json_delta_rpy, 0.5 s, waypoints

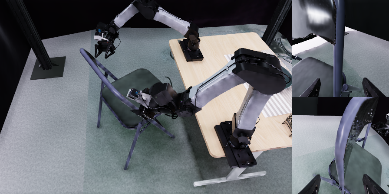R -382 -111 95, -66 57 -49, 46 82 35, 70. L -547 349 -4, -44 -87 -24, -84 49 -22, 70. Camera -414 -631 761, 9 63 -77, 99 -14 0

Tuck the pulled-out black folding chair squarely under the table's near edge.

{"right": {"position": {"x": -45.4, "y": 29.9, "z": -23.6}, "rotation": {"roll": 0.8, "pitch": 0.8, "yaw": -0.1}}, "left": {"position": {"x": -22.0, "y": -64.2, "z": -17.2}, "rotation": {"roll": -2.0, "pitch": -1.0, "yaw": 1.0}}}
